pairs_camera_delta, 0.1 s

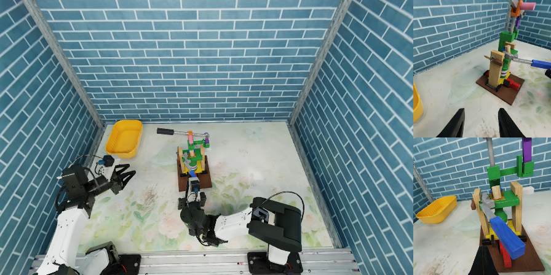R -73 187 816, -22 -68 70, 96 -3 27, 0. L -298 126 791, 67 -36 65, 72 52 -45, 40. Camera 914, 0 -64 -77

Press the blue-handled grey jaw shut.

R: position x=+0 y=-7 z=+3 rotation rx=+0.4 ry=-1.1 rz=+0.7 grip=+1 | L: grip=+1
